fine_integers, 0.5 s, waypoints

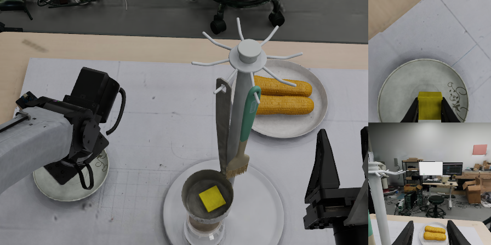R 214 -183 348, 98 11 19, 11 -99 0, 46. L 342 199 47, 33 30 -90, 75 -65 5, 29. Camera -74 -21 818, 54 3 -84, 5 -100 0
21401,-18329,34756,-19431,-1050,-23518,4576,34193,19950,4734,-26558,-12331,-6528,2896

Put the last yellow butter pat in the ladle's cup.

21396,-18335,34779,-19416,-1054,-23542,4584,28106,11819,12844,-29674,-4314,-11624,2562
